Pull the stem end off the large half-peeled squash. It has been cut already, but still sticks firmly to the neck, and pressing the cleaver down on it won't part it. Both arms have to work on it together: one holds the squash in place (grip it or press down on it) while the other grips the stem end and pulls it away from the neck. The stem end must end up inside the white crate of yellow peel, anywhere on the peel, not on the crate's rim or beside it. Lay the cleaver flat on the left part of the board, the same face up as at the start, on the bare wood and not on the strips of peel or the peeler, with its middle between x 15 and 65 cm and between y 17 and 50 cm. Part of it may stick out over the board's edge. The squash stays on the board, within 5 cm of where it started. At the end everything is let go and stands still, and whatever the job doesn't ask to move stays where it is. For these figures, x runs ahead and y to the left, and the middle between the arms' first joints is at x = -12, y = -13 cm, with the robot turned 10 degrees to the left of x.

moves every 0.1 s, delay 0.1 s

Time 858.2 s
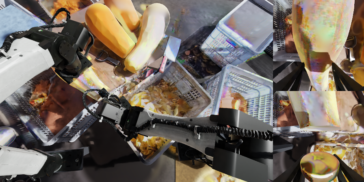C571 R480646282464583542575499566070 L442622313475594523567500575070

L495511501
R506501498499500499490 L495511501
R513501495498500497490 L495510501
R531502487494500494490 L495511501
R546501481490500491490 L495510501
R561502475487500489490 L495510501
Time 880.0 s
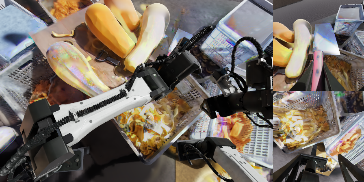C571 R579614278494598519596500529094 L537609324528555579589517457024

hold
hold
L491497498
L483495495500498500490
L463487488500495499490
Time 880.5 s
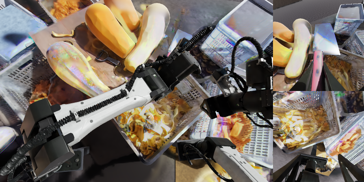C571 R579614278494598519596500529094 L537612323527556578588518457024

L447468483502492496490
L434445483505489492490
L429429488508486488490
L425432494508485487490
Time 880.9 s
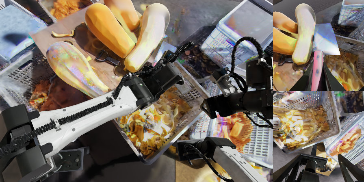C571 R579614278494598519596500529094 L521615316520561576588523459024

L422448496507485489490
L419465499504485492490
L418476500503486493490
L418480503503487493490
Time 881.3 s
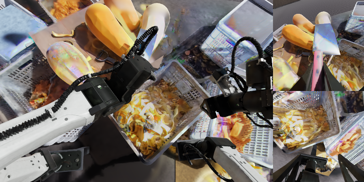C571 R579614278494598519596500529094 L497603315513556582595518473024

L419480505503488493490
L423480507504490493490
L428480507504492493490
L430483506503493493490
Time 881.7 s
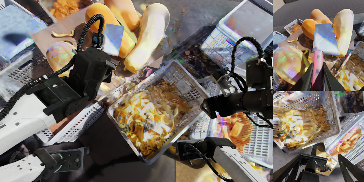C571 R579614278494598519596500529094 L471602318500556583598517489024

L432485506503494494490
L433487508504495494490
L435488510504496494490
L437490514504497494490
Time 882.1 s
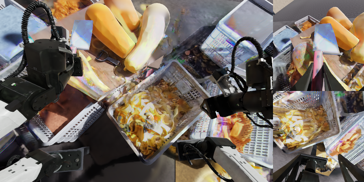C571 R579614278494598519596500529094 L441602321487556582599514506024

L440490518505498495490
L444492522506499495490
L447496527506500495490
L450502533505500495490
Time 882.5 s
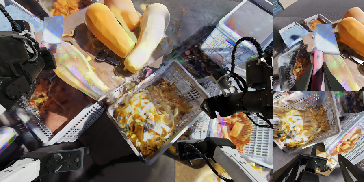C571 R579614278494598519596500529094 L415603326478556580598511519024

L452501539506500495490
L453492546509499496490
L453484552512498497490
L452484555513498498490
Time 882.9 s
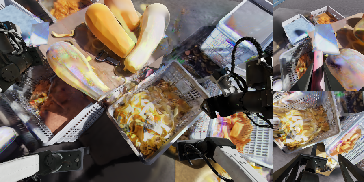C571 R579614278494598519596500529094 L395614334472562574595510529024

L451490554513497498490
L458501548512498498490
L466510542510500498490
L480518534510502498490
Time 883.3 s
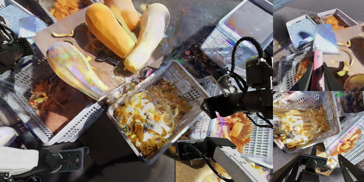C571 R579614278494598519596500529094 L379619345466559573593508537024

L489521531510504499490
L498523527511505499490
L502525524511506500490
L504523520511505500490
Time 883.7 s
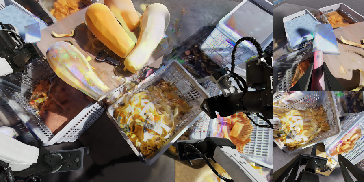C571 R579614278494598519596500529094 L373634351464560571592508539024

L506522515509505499490
L507514513508505499490
L507506512508505499490
L507504510507505499490
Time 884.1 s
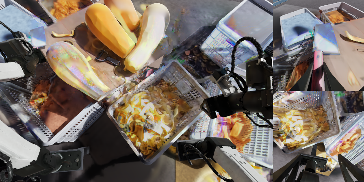C571 R579614278494598519596500529094 L372646354464557574592507539024

L507506507505505498490
L507504506504505498490
L508502505503505497490
L509501504502505497490
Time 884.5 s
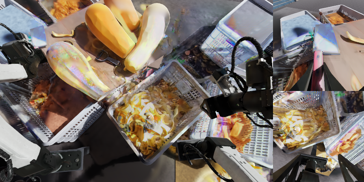C571 R579614278494598519596500529094 L372647355463554576592507539024

L509501503502505497490
L509501503502505497490
L509501503502505497490
L509500503502504497490
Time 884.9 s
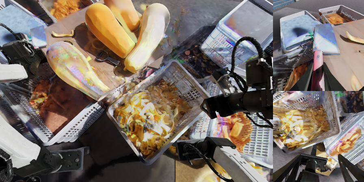C571 R579614278494598519596500529094 L372647355464554576592506539024

L507500503501503498490
L504500502
hold
hold
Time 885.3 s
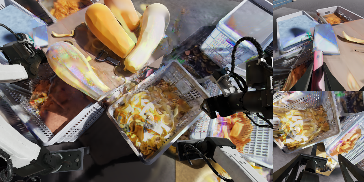C571 R579614278494598519596500529094 L374648356467553578593505536024

hold
hold
hold
L499500500500500500527
L499500500500500500527
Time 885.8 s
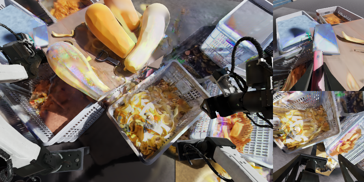C571 R579614278494598519596500529094 L374647356468553578593504536026

L499501499500500500522
L501506497497500499500
L502508496496500498500
L502508495496500498500
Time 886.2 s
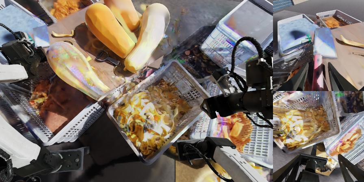C571 R579614278494598519596500529094 L373645357467550580593504536050

L501508495496500498500
L501508496496500498500
L502497495497500499500
L503485495
L502467493
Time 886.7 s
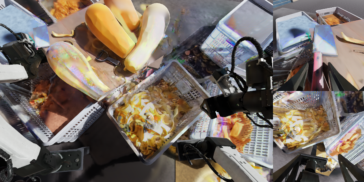C571 R579614278494598519596500529094 L374648356468554578593504535050

L501448491
L500429483
L500422476
L500431470
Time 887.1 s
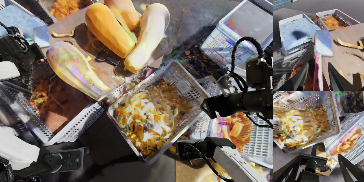C571 R579614278494598519596500529094 L375634354468553579594504535050

L498444467
L498467471496500499500
L500482476495500499500
L501494483495501499500
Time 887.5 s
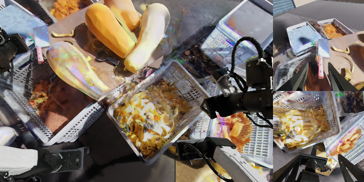C571 R579614278494598519596500529094 L374615348468550580593502536050

L501496488497501500500
L500493491
L499489493
L498489494
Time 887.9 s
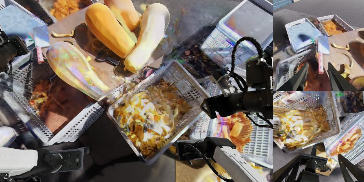C571 R579614278494598519596500529094 L375617346469555578593502536050

L498488494501500503500
L498489495
L499494497
L499499498
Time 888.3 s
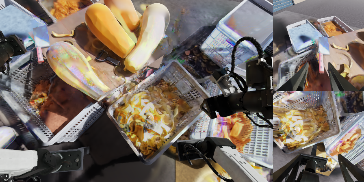C571 R579614278494598519596500529094 L374613345469553579594503535050

L499503499
L499503499
hold
hold
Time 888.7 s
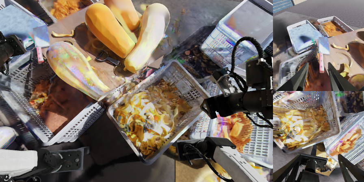C571 R579614278494598519596500529094 L374613344469553579594504535050

hold
hold
hold
hold
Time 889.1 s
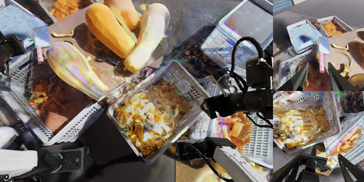C571 R579614278494598519596500529094 L374613344469553579594504535050

hold
hold
hold
hold
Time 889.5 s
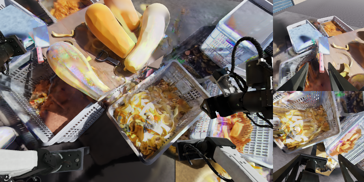C571 R579614278494598519596500529094 L374613344469553579594504535050

hold
hold
hold
hold
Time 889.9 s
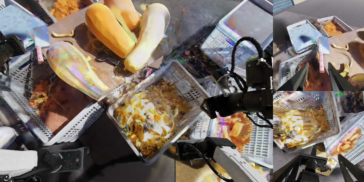C571 R579614278494598519596500529094 L374613344469553579594504535050

done
